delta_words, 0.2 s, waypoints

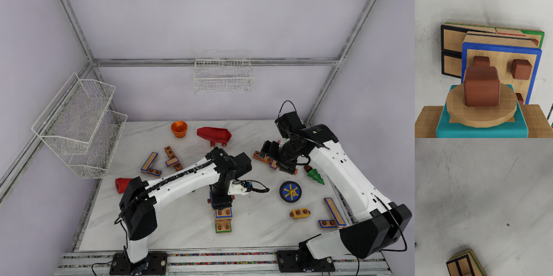R 243 637 421, -19 94 28, 86 30 -41, 87. L 45 718 308, -1 100 1, 17 1 -99, 63. Camera 878, 0 76 65, 100 0 0

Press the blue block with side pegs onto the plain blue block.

R left 3 down 7 away 8 tipaway 1 ccw 1 close 1 L right 13 down 2 near 8 cw 4 close 41
